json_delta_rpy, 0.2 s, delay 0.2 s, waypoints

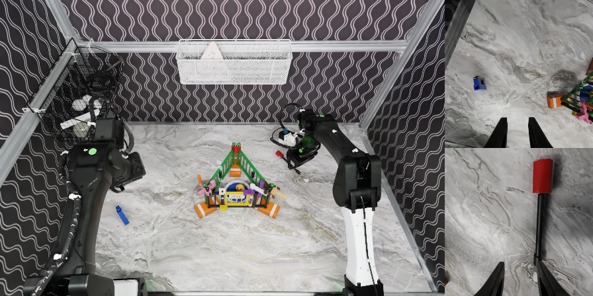R 474 -212 54, 5 17 -98, 57 -82 -11, 36. L 294 319 256, 43 3 -90, 37 -92 14, 25. Camera -125 56 891, 63 1 -78, 0 -100 -1

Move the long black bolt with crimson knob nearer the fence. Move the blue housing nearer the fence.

{"right": {"position": {"x": 39.8, "y": 6.5, "z": 5.9}, "rotation": {"roll": -0.5, "pitch": -10.1, "yaw": 1.0}, "grip": 0.40}, "left": {"position": {"x": -40.4, "y": 79.8, "z": -50.0}, "rotation": {"roll": -3.6, "pitch": 11.7, "yaw": 17.1}, "grip": 0.28}}
